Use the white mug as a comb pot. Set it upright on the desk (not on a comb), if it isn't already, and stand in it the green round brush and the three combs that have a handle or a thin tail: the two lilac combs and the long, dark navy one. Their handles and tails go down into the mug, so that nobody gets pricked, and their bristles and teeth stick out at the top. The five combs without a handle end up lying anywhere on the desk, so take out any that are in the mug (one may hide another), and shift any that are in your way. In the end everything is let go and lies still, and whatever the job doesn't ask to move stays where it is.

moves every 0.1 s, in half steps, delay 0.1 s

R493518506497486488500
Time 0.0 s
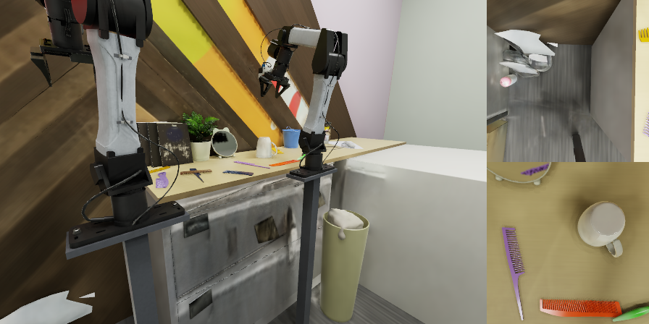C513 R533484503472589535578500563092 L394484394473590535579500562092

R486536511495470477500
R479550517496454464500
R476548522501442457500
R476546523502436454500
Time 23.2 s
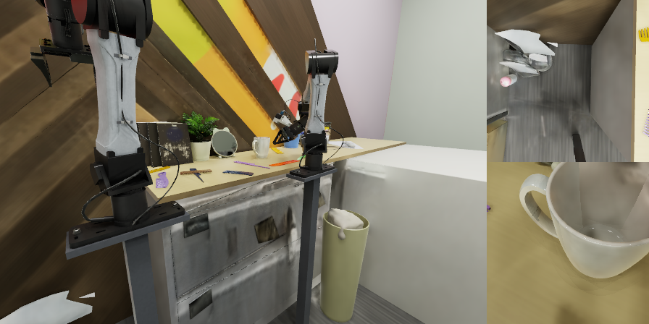C513 R542538509429564530543505590090 L394484394473590535579500562092

R444504412464530448488
R434490432472528455491
R419494446472526455488
R404492461476526454492
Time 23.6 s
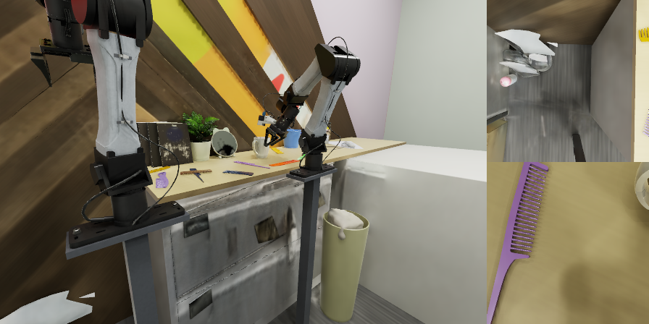C513 R529538491451586517545508589076 L394484394473590535579500562092

R393504486482530453489
R389516507488532452493
R411520535495532460500
R433520551500528469500
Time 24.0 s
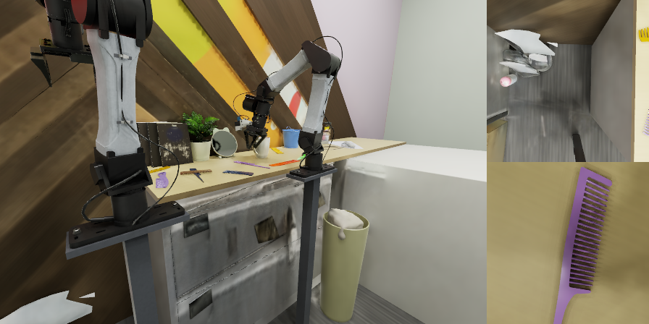C513 R510541486476597506550507587064 L394484394473590535579500562092

R468508542504522483500
R482496522507514492500
R491488508505508497500
R491486506504506499500
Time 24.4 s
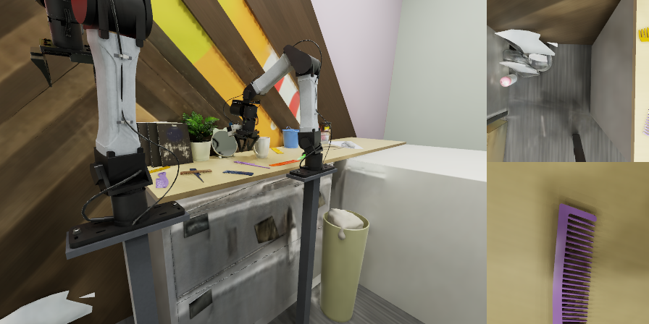C513 R505544491487599507558502582064 L394484394473590535579500562092

R491488504
R492490502
R492492502
R496496501
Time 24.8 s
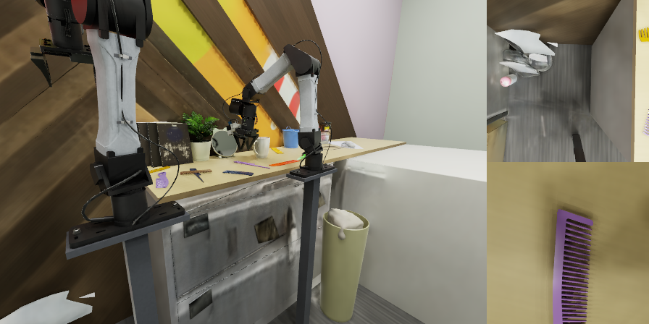C513 R504543491487599509559500581064 L394484394473590535579500562092

hold
hold
hold
R506542499
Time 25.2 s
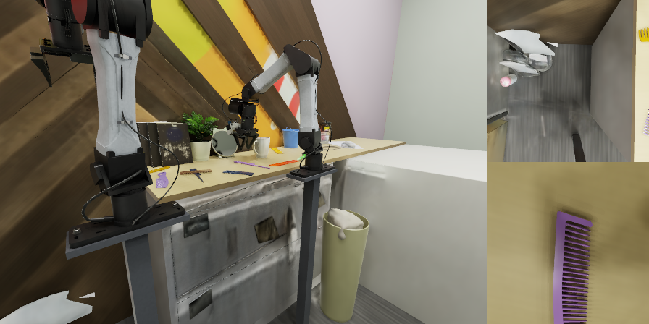C513 R504543492488599509560500580064 L394484394473590535579500562092

R510584498497502497500
R520604490494502493500
R531604483492502490500
R524568487494502493500
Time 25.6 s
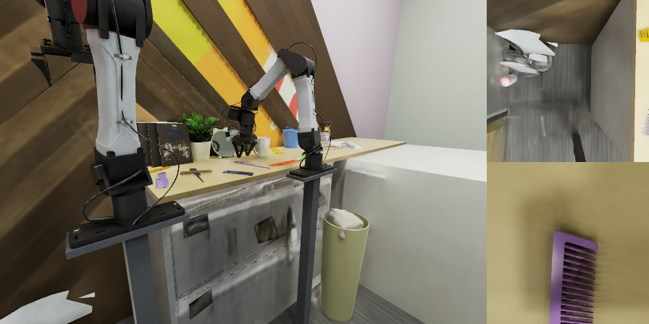C513 R503553492487599510560500580064 L394484394473590535579500562092

R520546490
R509528496500500498500
R502518502500500500500
R504514499
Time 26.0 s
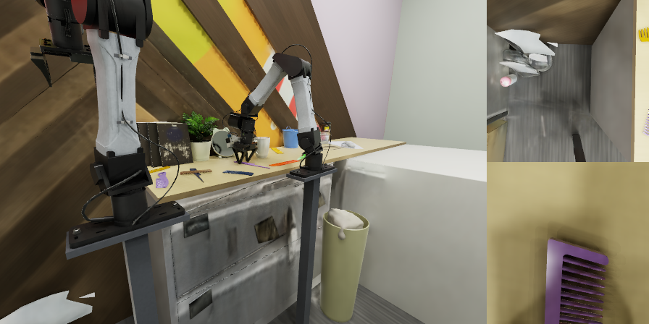C513 R503558492488599509560500580064 L394484394473590535579500562092

R505512497
R505512497
R505512497
R505512497
R505512497
R505512497
R505512497
R505512497
R507510496
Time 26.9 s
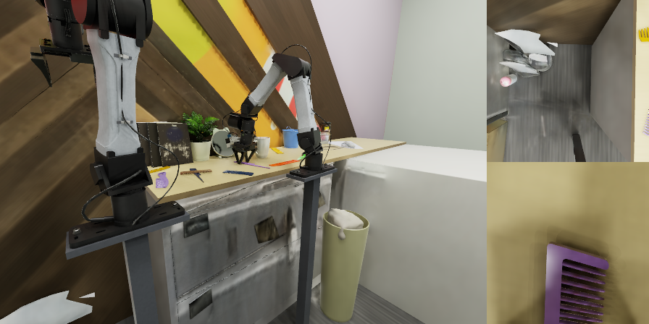C513 R502559493487599510560500580064 L394484394473590535579500562092

R511512494
R511510494
R511510494
R511510494497500497460
R511510494497500497460
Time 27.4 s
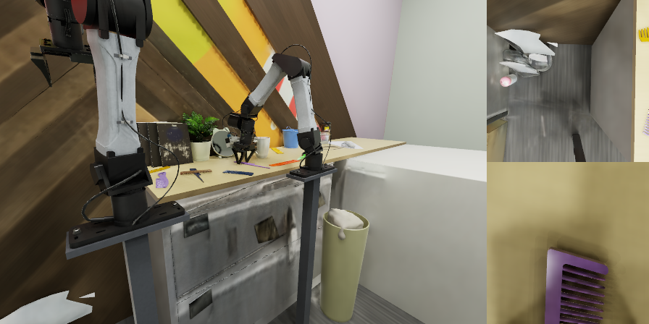C513 R502559493486599510560500580054 L394484394473590535579500562092

R515512493497500497460
R515510493497500497471
R514510491497500497471
R514510491497500497471
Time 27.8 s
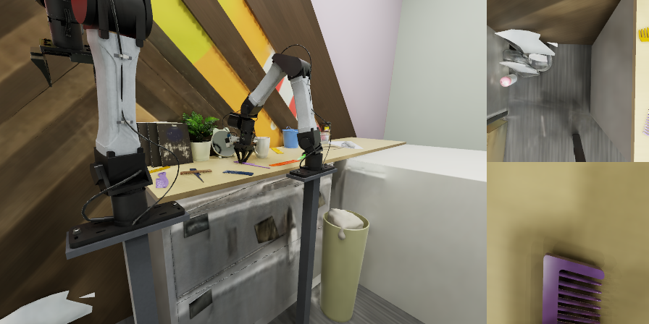C513 R501559493486598511560500580029 L394484394473590535579500562092

R507456496502500502490
R502402500506502509490
R518362506522510526490
R516332527541518548490
R525324542549524555490
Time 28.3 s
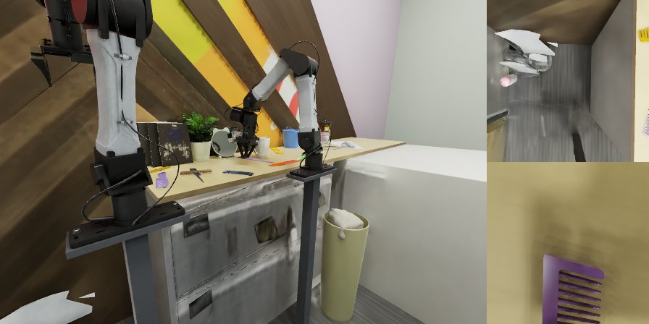C513 R505548491483598513561500579029 L394484394473590535579500562092

R536336554546528552490
R532336571547528547490
R533330577549528547490
R534322583550526544490
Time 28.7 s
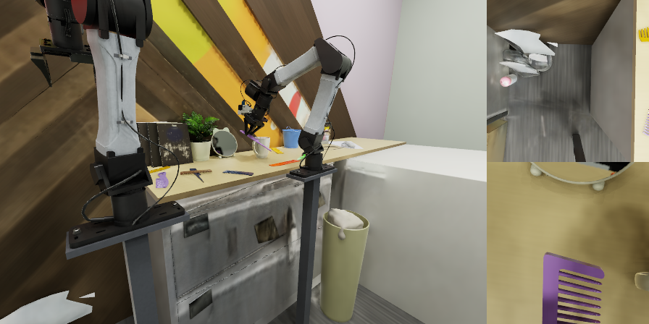C513 R509524500461583540571499570029 L394484394473590535579500562092

R537312586554526544490
R540310592558524543490
R546314590560522542490
R554358591557522535490
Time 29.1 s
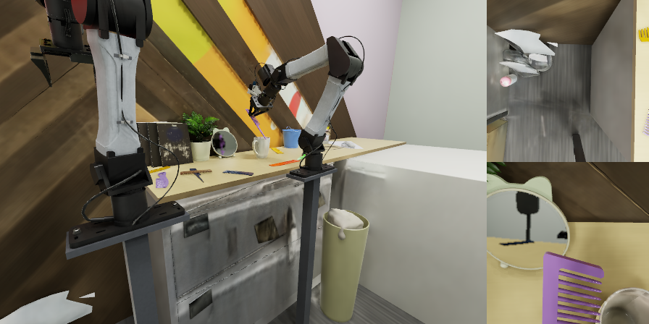C513 R514501515453558566582500558029 L394484394473590535579500562092

R554398589553520529490
R547448574544514523490
R539498559532510516490
R524522536521504510490
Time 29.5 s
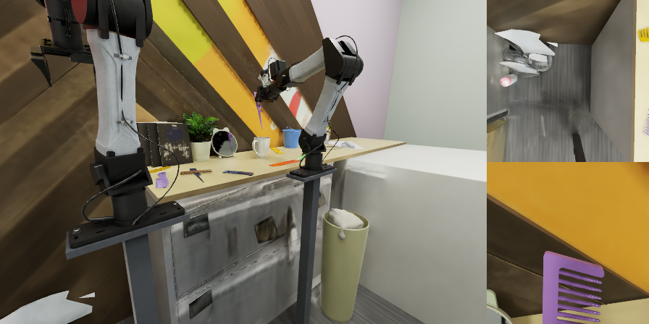C513 R522486533456525586589500545029 L394484394473590535579500562092

R516526517516500509490
R509508502511498506490
R506494499507498503490
R503482497506498501490
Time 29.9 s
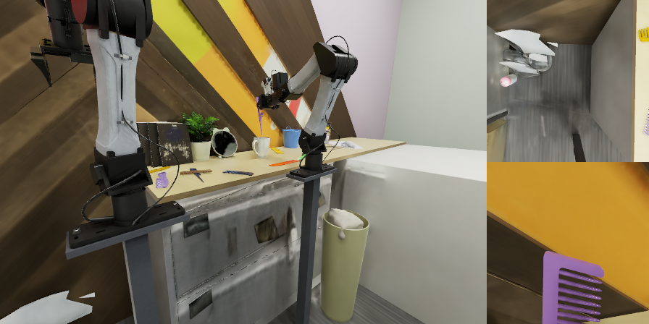C513 R524492537457517589590501543029 L394484394473590535579500562092

R503476497507498503490
R503478497506498501490
R503478497506498501490
R505478497506498501490
